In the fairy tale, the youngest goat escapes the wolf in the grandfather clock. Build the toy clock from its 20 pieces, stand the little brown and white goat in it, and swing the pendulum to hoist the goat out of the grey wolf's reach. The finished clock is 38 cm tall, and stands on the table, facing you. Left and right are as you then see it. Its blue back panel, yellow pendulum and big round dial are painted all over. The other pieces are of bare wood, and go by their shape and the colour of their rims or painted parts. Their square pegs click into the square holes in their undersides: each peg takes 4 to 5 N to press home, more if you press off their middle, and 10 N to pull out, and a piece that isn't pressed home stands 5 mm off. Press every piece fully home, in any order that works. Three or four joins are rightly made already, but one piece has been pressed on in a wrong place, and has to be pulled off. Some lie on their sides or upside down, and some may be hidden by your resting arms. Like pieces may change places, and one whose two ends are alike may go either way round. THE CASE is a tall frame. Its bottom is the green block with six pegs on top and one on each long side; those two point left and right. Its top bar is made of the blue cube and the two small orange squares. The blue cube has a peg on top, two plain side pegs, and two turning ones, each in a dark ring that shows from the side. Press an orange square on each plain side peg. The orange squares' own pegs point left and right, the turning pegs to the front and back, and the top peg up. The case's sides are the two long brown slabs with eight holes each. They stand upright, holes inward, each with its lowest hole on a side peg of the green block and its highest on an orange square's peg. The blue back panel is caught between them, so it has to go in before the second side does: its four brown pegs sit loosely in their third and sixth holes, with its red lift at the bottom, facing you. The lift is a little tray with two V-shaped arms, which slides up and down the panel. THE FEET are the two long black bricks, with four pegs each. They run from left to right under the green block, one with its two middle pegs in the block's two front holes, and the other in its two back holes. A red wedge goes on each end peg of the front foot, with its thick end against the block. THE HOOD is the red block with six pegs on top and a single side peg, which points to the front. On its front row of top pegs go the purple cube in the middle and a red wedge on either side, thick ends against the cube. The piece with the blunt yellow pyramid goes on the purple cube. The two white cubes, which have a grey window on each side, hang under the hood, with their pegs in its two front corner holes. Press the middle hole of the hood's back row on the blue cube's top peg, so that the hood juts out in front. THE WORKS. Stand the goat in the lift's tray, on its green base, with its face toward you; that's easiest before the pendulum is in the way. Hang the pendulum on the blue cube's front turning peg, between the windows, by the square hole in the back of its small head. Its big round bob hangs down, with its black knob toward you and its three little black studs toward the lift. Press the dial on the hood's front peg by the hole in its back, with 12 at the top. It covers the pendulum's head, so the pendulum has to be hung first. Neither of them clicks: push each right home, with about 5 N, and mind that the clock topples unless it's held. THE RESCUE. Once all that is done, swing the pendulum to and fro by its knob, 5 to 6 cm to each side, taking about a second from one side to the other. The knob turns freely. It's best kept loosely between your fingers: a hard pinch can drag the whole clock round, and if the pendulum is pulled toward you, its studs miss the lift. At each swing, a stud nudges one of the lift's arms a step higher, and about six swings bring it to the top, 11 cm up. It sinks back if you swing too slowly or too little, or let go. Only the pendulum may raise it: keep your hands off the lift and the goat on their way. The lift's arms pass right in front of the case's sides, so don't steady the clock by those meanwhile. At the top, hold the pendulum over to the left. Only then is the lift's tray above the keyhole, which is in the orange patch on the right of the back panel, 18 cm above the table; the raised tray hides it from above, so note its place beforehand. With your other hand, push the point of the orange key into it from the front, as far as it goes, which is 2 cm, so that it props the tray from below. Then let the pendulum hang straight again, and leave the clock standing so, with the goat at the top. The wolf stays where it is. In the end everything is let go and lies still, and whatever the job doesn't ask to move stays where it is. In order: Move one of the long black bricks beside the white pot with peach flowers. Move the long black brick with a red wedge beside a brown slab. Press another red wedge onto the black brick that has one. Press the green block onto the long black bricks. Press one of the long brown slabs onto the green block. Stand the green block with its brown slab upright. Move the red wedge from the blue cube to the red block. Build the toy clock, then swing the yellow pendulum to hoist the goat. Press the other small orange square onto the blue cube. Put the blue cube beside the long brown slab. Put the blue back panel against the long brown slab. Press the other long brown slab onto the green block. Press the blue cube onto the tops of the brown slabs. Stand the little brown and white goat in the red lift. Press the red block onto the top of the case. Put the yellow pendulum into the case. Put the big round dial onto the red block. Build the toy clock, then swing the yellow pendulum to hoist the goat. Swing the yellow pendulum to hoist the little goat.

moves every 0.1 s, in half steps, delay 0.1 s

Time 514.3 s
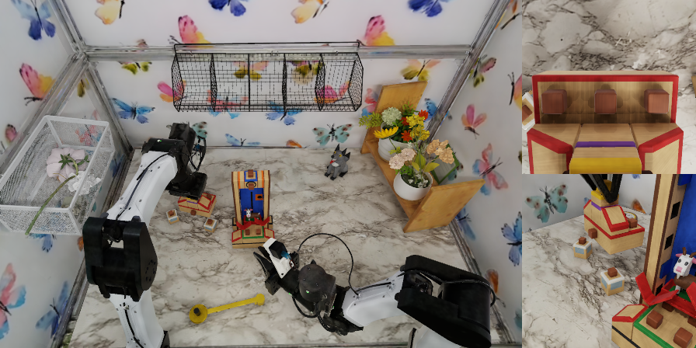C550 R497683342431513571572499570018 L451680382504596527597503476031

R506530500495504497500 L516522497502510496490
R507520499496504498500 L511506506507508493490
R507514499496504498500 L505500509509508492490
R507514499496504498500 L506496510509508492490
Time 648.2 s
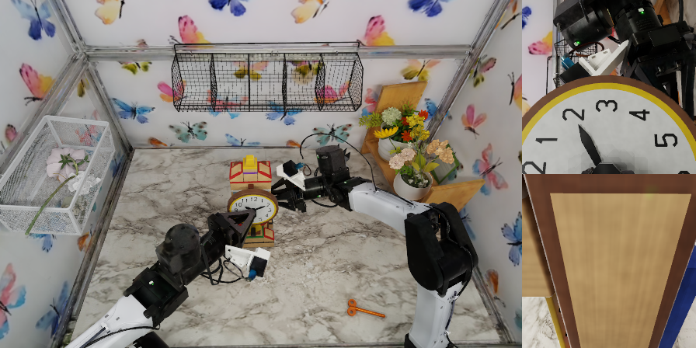C550 R502669374403525499499500600031 L495646345569510572496599491014

L498426507519500486490
L499428499519504486490
L498434491518504487490
L493442493518504487490
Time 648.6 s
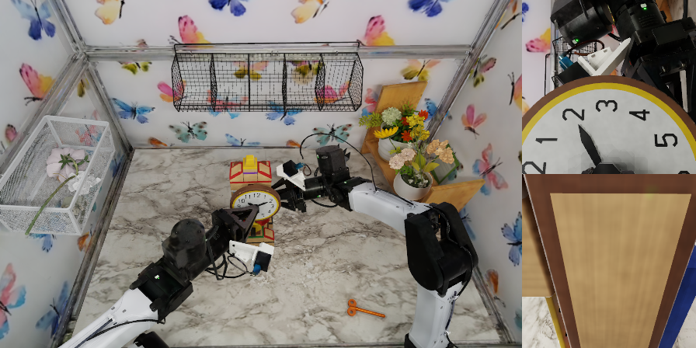C550 R502669374403525499499500600031 L496646347568509573496600491014

L491450492518504487490
L489456494516504488490
L491464492516504488490
L491474490515506490490
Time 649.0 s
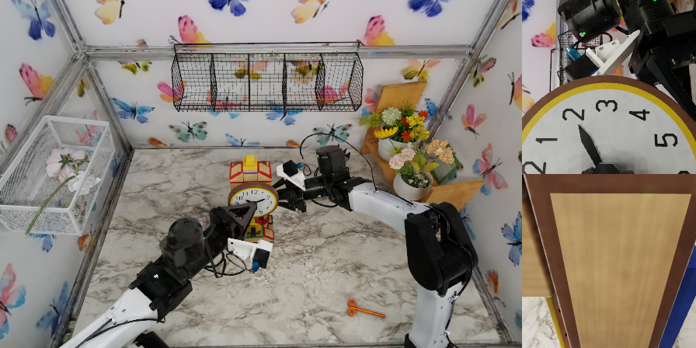C550 R502669374403525499499500600031 L495644348567507574497600493014

L492478488513508491490
L494474487513508491490
L498466486513508491490
L499464484513508491490
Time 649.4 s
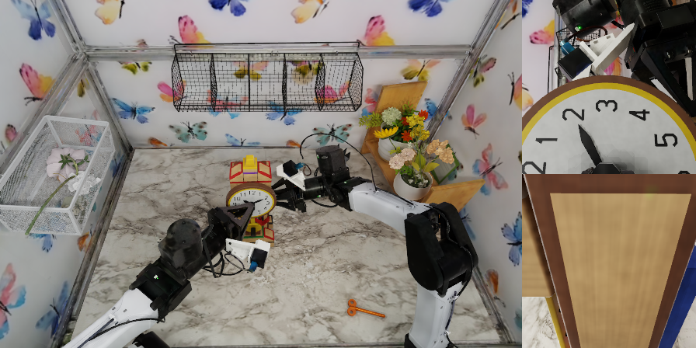C550 R502669374403525499499500600031 L494646349567507574498600493014

L499464484513508491490
L498464486513506491490
L498466486513506491490
L498466486512506492490
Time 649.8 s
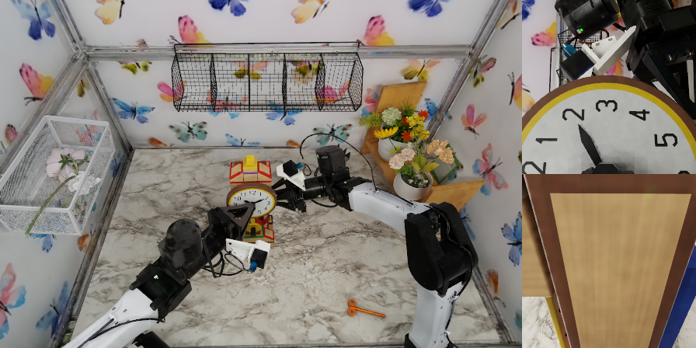C550 R502669374403525499499500600031 L494646349567506574498600494014

L498466486512506492490
L498468486512506492490
L498468486512506492490
L498468486512506492490
L498468486512506492490
L498468486512506492490
L497470487512506492490
L498478491509504495490
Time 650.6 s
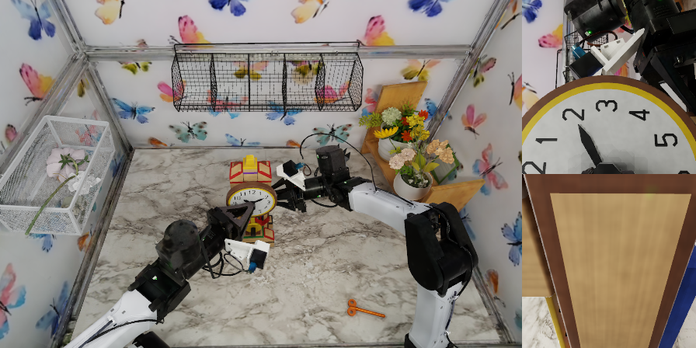C550 R502669374403525499499500600031 L494643348568503573500600496014

L502490496
hold
hold
hold
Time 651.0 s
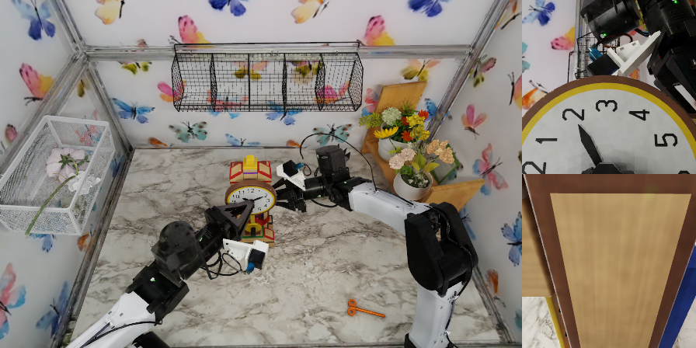C550 R502669374403525499499500600031 L493641347569499572502600499014

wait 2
L501504504
L498504510500498500490
L499504514
L496502517
L496500517
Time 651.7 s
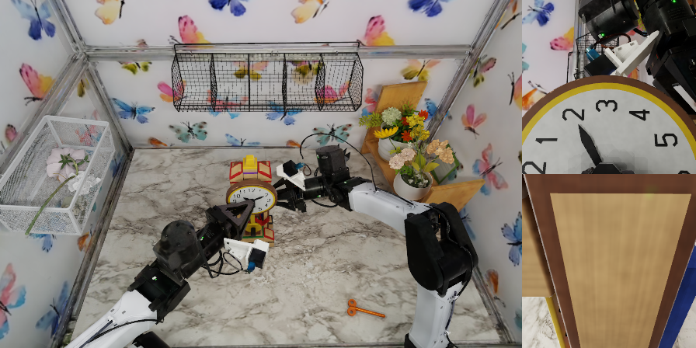C550 R502669374403525499499500600031 L494642348569500572501600499014

L496498517
L497494511
L498492507
L497490503
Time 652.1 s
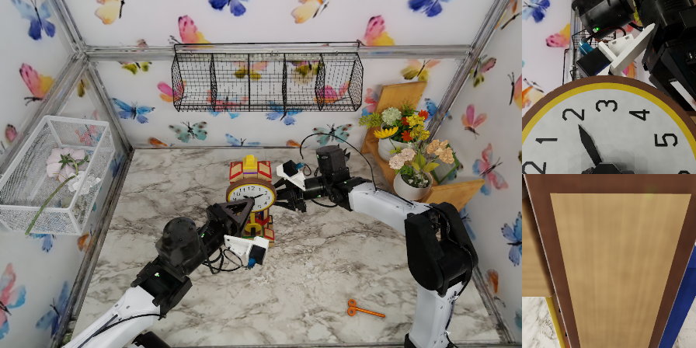C550 R502669374403525499499500600031 L493643350568500573501600498014

L497490503
L497492503
L497492503
L497492503
L497492503
L497492503
L497492503
L497492503
L497492503
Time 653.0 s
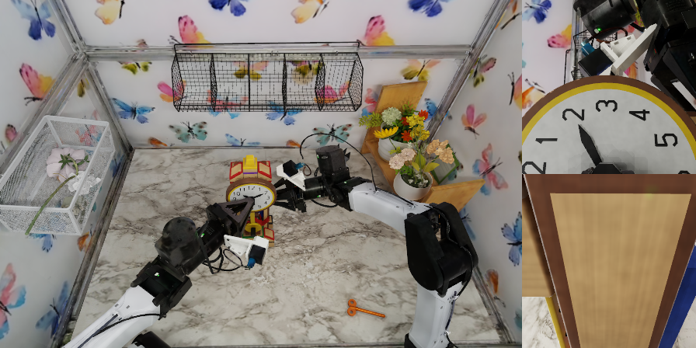C550 R502669374403525499499500600031 L493643350569500573501600499014

L499492501
L501494501
L501494501
L501494501
L500492503
L500492503
L500492503
L501490504503500497490
L503490503
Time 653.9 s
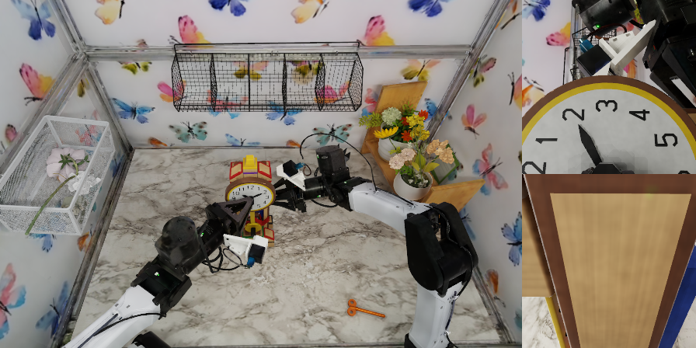C550 R502669374403525499499500600031 L493643351568500573501600499014

L501490501
L500492500
L500492500
L500492500
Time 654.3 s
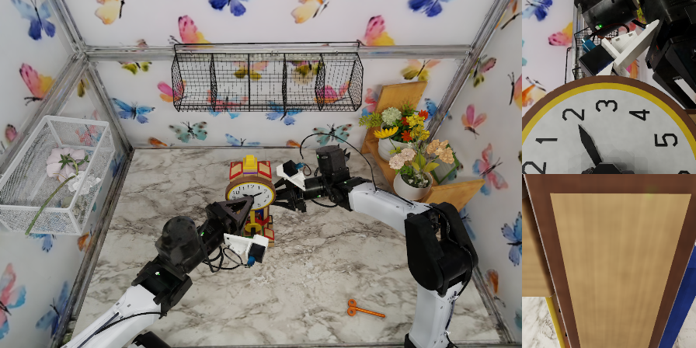C550 R502669374403525499499500600031 L493643351568499573502600500014

L500494500
L500494500
L500494500
L500494500
L500494500
L500494500
L500494500
L500496500
L500496500
L501496499
L500496500
L501496501
L501496501
L501494501
L501496501
L501496501
L501496501
L501496501
L501496501
L501494501
L500494500
hold
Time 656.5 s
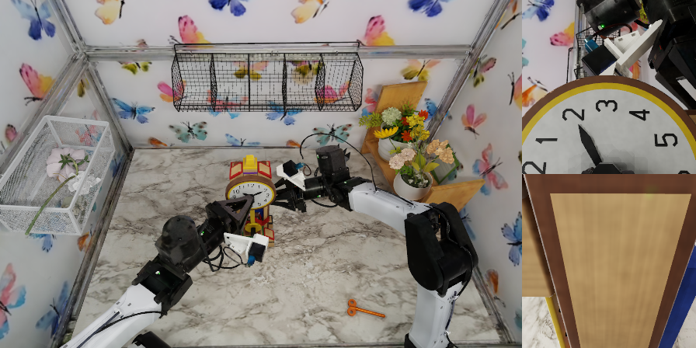C550 R502669374403525499499500600031 L493642351568499573502600500014

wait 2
L500500500
L501500501
L501500504
L500500506
L500500508
L500498508
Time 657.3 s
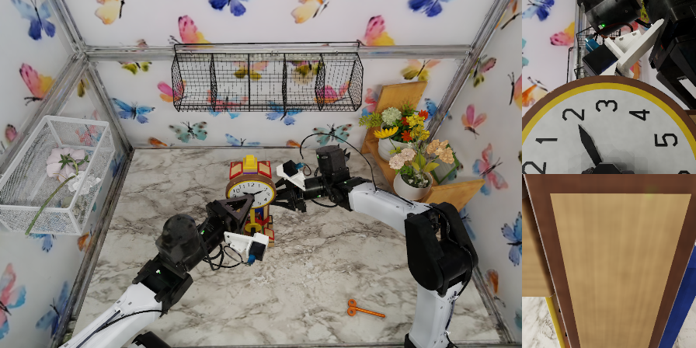C550 R502669374403525499499500600031 L493642352568499573502600500014

L501498507
L500500506
hold
hold
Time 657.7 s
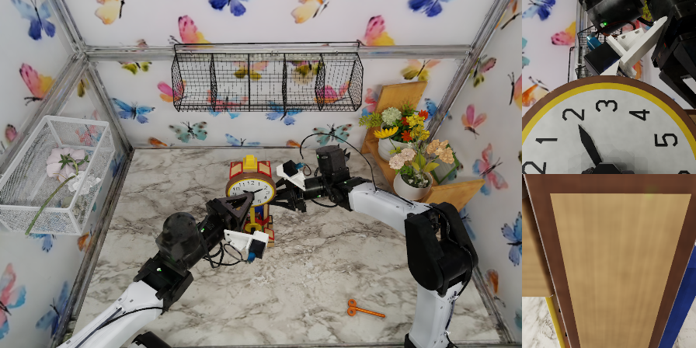C550 R502669374403525499499500600031 L493642353568498573502600500014

hold
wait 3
R492492485504492504490 L491502516497494500490
R485482468509484508490 L481504530497486500490
R482474452513474512490 L472506535497480500490
